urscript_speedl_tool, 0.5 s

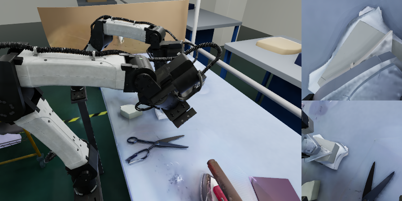R 81 355 469, 36 66 66, 56 41 -72, 94. L 60 461 724, 15 99 -7, -68 5 -73, 80. Camera 570, 0 59 81, 100 0 0

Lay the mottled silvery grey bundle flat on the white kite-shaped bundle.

speedl(in_tool([0.000, 0.000, 0.000, 0.00, 0.00, 0.00]), a=5) # right
rq_move(0) # right
speedl(in_tool([0.001, -0.002, -0.001, 0.00, 0.00, 0.00]), a=5) # left
rq_move(49) # left
